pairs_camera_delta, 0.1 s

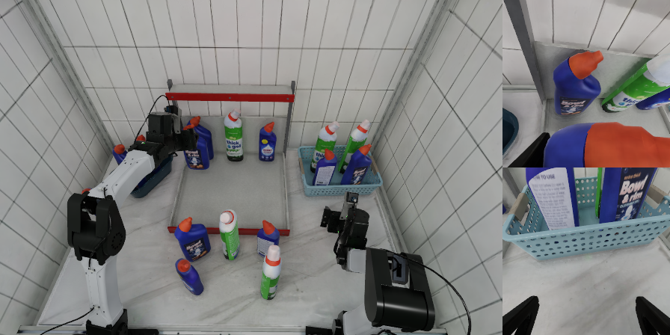R 307 150 947, 12 -39 91, 99 13 -7, 92. L -223 -108 975, 26 -27 93, 96 -6 -28, 63. Camera 900, 0 -65 -76

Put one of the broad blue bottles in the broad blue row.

R: position x=+0 y=+0 z=+0 | L: position x=+0 y=+18 z=+19 rotation rx=-1.4 ry=+0.0 rz=+0.0 grip=-40
